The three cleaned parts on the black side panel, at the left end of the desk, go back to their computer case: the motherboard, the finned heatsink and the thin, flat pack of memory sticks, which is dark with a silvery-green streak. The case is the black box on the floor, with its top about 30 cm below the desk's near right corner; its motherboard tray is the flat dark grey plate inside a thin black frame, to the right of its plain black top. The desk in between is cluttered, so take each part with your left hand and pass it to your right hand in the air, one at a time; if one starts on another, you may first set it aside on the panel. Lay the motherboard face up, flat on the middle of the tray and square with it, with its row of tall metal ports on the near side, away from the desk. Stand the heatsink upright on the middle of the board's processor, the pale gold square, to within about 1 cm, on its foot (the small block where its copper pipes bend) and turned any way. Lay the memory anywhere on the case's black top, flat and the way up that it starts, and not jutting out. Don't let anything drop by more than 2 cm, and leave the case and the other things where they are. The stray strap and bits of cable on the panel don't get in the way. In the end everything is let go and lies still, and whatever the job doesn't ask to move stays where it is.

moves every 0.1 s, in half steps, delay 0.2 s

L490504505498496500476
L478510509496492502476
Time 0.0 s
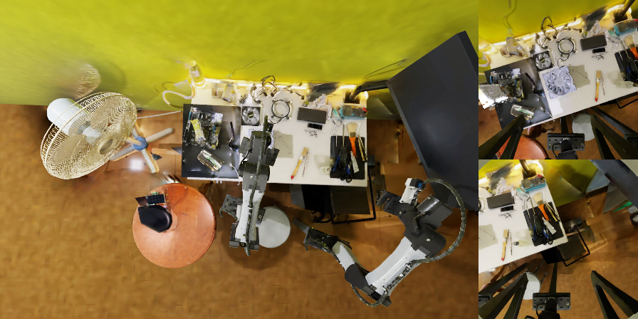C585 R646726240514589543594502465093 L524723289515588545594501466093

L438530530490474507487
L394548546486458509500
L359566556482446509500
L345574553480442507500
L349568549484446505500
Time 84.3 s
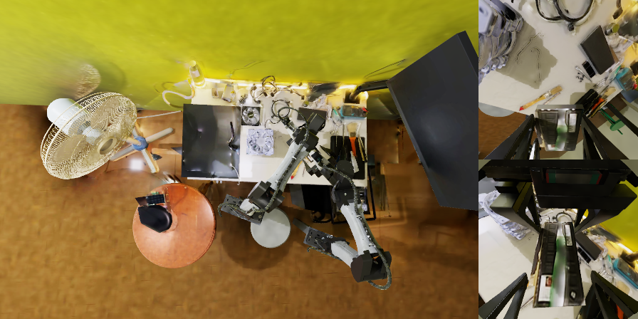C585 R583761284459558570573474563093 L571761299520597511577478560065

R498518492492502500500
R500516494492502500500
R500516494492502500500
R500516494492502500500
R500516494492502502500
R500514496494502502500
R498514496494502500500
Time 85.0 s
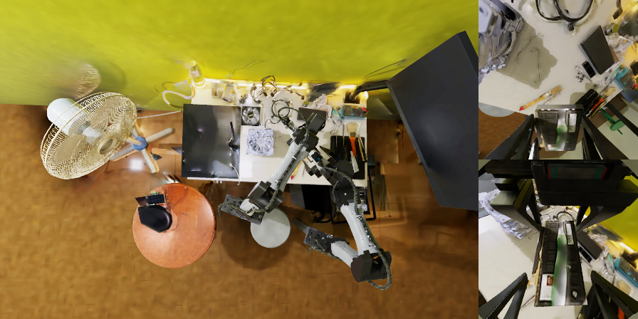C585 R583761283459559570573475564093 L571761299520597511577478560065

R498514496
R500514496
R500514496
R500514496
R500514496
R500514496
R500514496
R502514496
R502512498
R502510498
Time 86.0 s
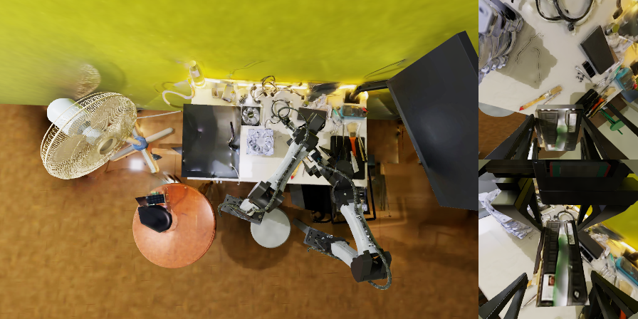C585 R582762283459560569573476564093 L571761299520597511577478560065

R502510498
R502510500
R502508500
R502508500
R502508500
R502508500
R502508500
R500508500
R500508500
R500506500
R500504500
R500504500
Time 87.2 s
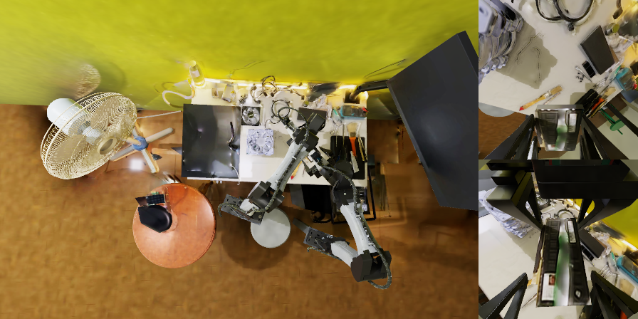C585 R582762283460561569574477564093 L571761299520597511577478560065

R500504500
hold
hold
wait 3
R500500500500498500460 L500504498
R500498500502498500460 L498506498
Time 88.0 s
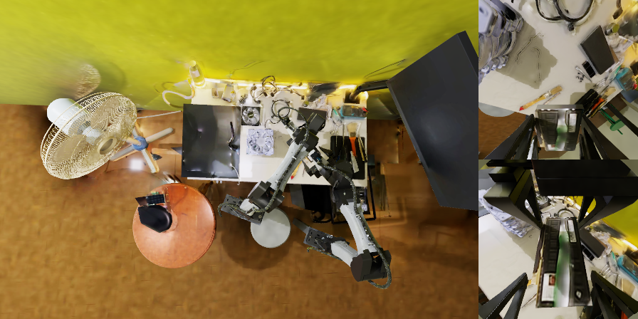C585 R582763283460561568574477564093 L571761299520597511577478560065

R502496502504498500460 L498506498500500502490
R502492504506498500460 L498508498
R502490504506498500460 L500506500498500502490
R502490506506498500460 L500506500
R500484508508498500490 L500508500
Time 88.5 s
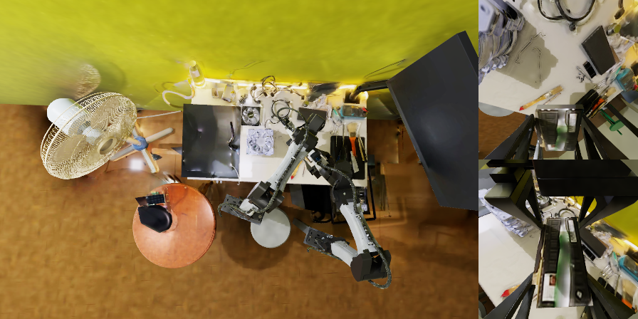C585 R582763283459561568573477564069 L571762298520597511576478561065

R501480510510498499490 L498508500
R501480510510500501490 L498508498498502504528
R501480510510500501490 L498508498496502504528
R501480510510498499490 L494494494496502504525
R500482508510498499490 L489480491496502504500
R493488488508488500490 L481448489500506504500
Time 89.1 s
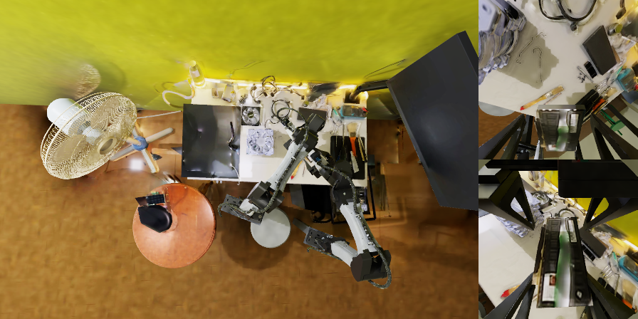C585 R582763283459561568573477564069 L570762298519598510576479561092

R486494471506478498490 L473420490502512502500
R470506432506456498490 L457406492510526501500
R460508398508438500490 L444406493516538501500
R452518363510420505490 L429432488518548505500
R447526341511410509490 L425454490518556507500
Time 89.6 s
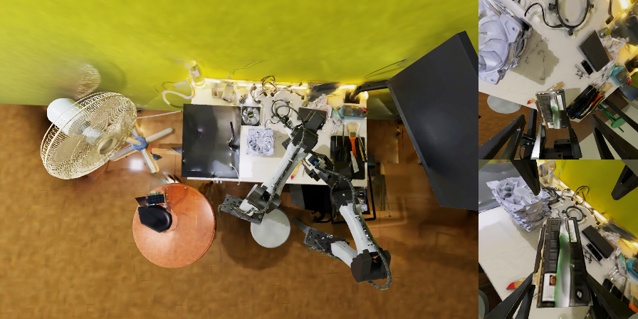C585 R580767277453563562566478572069 L566751297519597512579478557092

R453544336509414518490 L436468494518552507500
R459554340507420524490 L448480495514546507500
R480576353500440532490 L476490497508532506500
R494588366494454536490 L494498498504520502500
R514598391486478535490 L508498506504512500500
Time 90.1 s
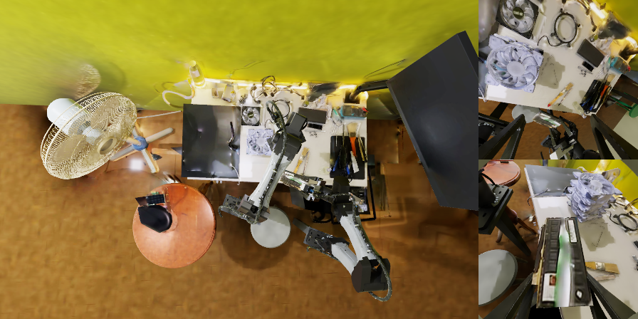C585 R574780247428561533529483594069 L551740296519596520591475534092

R525594414482496531490 L515492513508508498500
R537582446485514525490 L515492513508506498500
R546576467485524519490 L515492513508506496500
R559576489489534511490 L515492513508506496500
R568580502490538505490 L515492511506506496500
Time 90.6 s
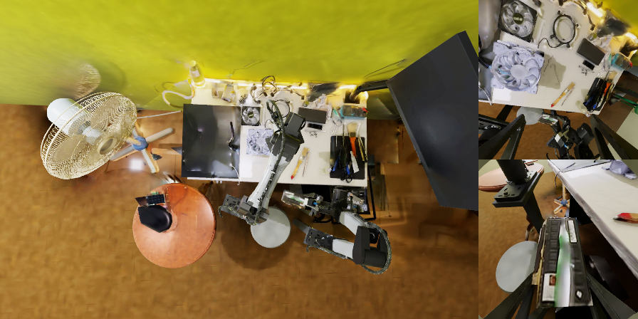C585 R581805225418555519529510595069 L550739296519596520592475530092

R581584515496540498490 L515492509506506498500
R590590527500542492490 L515492509506506498500
R600596536505542486490 L513492509506506498500
R604600536509542483490 L513492511506506498500
R602600530511542481490 L513492511506506498500
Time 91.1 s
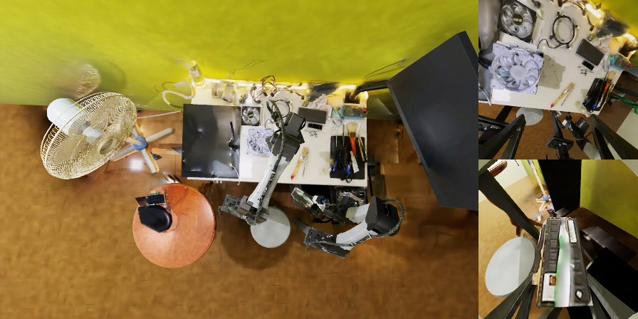C585 R596824225426557536556523579069 L550739297519596521592475530092

R598598528515542479490 L513492509506506498500
R585588521517536479490 L513492509506506498500
R579580523521534477490 L513492509506506498500
R569566522523528477490 L513492509506506498500
R557558517523524477490 L513492509506506498500
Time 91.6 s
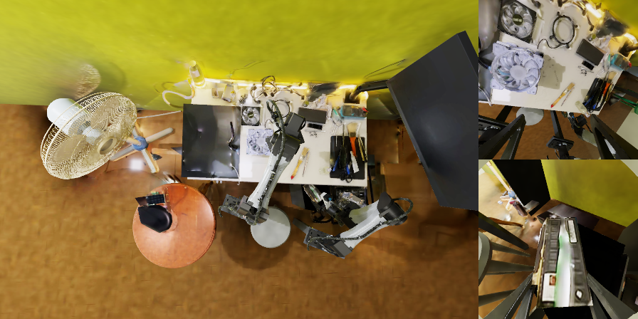C585 R613844229444562555577514562069 L550739297519596521592475530092

R543542512521520481490 L513492511506504496500
R530532506517516485490 L511494509504502498500
R516516505512510493490 L508498506
R508506504506504498490 L506500504
R496494500502500504490 L506504504
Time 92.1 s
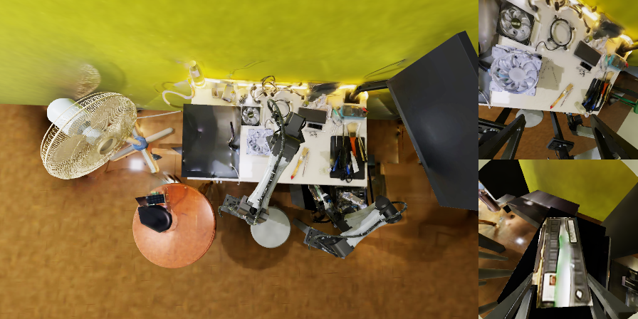C585 R622858230463562569588498548069 L550738298520595523592474528092

R486490495501500510490 L506504504
R484490495499500510490 L506504502
R486490495499500510490 L506504502
R486490495501500510490 L506504502
R486490495501500510490 L506504504
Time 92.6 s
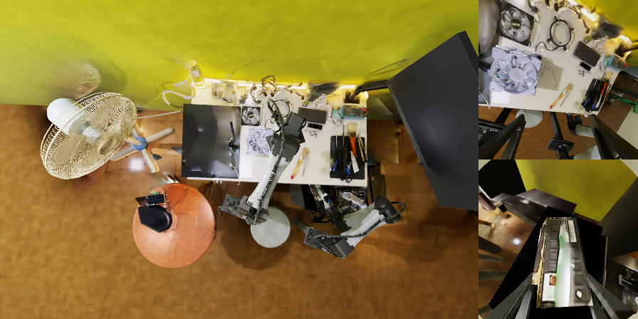C585 R623859231465562571588496547069 L550738298520595523592474528092

R486490495501498510490 L506504504
R486490495500498508490 L506504502
R486490495500498508490 L506504502
R486490497500498508490 L504504502
R486490497500498508490 L504504504
R488490497500498508490 L504504504
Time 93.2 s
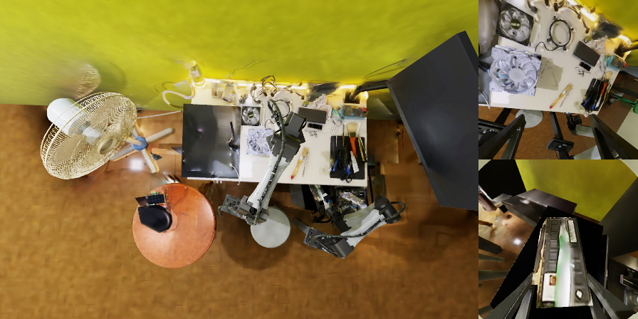C585 R623859231464562570588497547069 L551738298521595523592473528092

R488490497500500508490 L504506504
R488490497500500508490 L504506502
R488490497500500508490 L504506502
R490494495500498508490 L504506502
R492496494498498508490 L504506502
R489518487492496506490 L504506502
R491538482486496505490 L504506502
R495546486488496501490 L504506502
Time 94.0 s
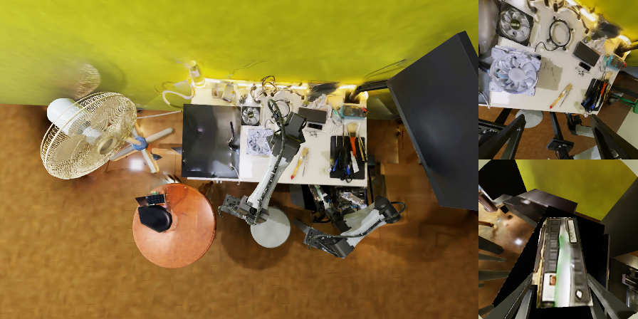C585 R622859230464562570588499547069 L551737298521595523592473528092

R487546483488496503490 L504506502
R483534483492496504490 L502506504
R485524489496496504490 L502506502
R492516492496498502518 L502506502
R493514490494498502518
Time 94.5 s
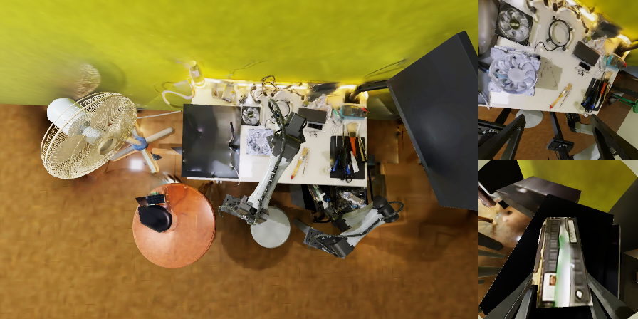C585 R623865230463564567588501548069 L551738298521595523592473527092

R495512490494500500516
R493510488494498500500
R493506486494498500500
R493502484494498500500
R495482478494496502500
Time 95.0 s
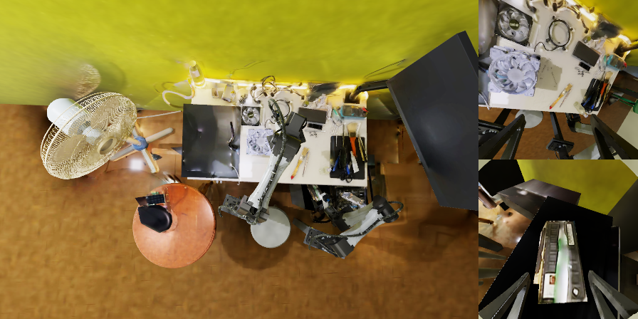C585 R623865230463563568588501548086 L551738298521595523592473527092

R494462472494494502500
R501438474496496504500
R505422478500496504500
R501434486502498504500
R495446490
R488468495500498506500
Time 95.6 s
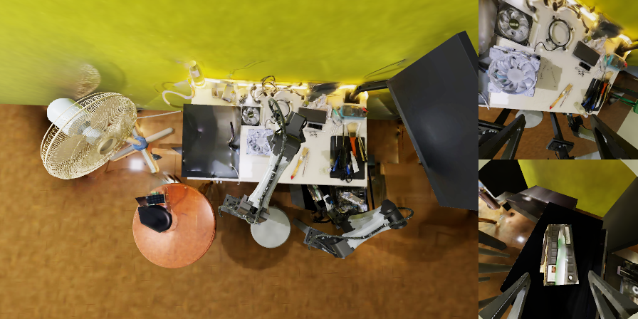C585 R624857227463564567588501548086 L551738298521595523592474527092

R488480499500498506500
R494494502500498502500
R500502506500500498500
R502502504
hold
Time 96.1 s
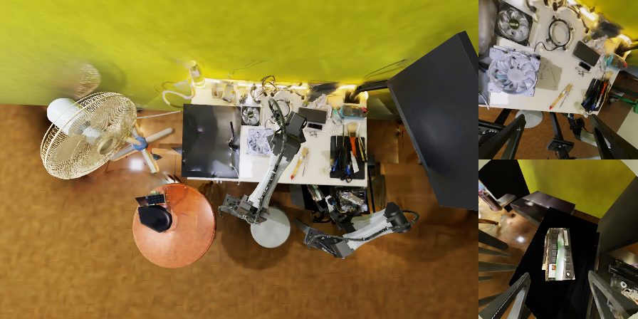C585 R625852227463565567588500548086 L551738298521595523592474527092

R496502498
R494502496
R492502496
R492502494
R490502495
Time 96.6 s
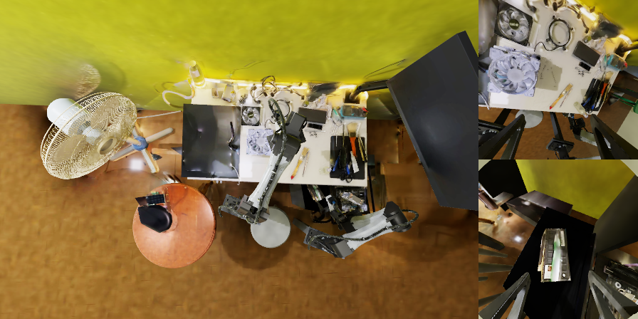C585 R626852228465565568588498547086 L551738298521595523592474527092

R490502495
R490502495
R490502495
R490502495
R490502495
R490502495
R492500494
R492500494
R494500494
R494500496
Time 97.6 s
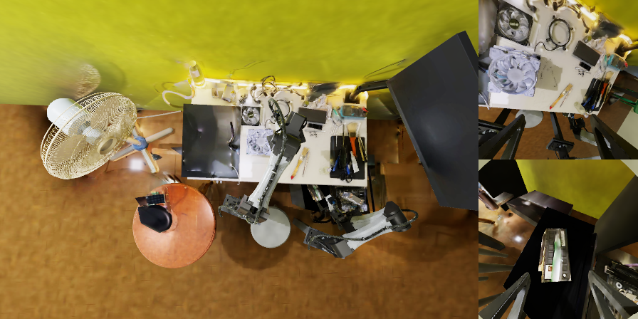C585 R626852228465565568588498547086 L551738298520595523592474527092

R494500496
R494500496
R496500496
R494500496
R494500496
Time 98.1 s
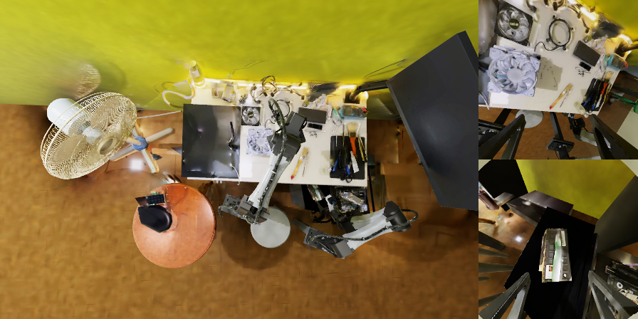C585 R626852228465565567588498547086 L551738298520595523592474527092

R494500496
R496500496
R496500496
R494500496
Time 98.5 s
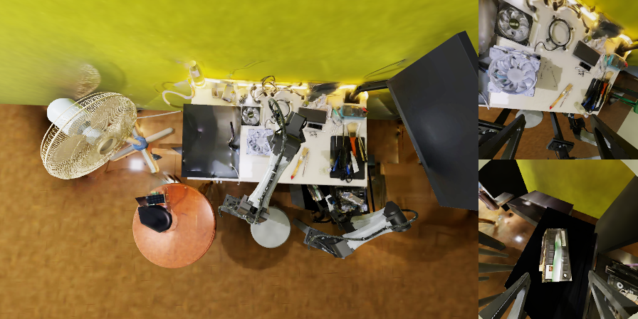C585 R626852228465565567588499547086 L551738298520595523593474527092

done
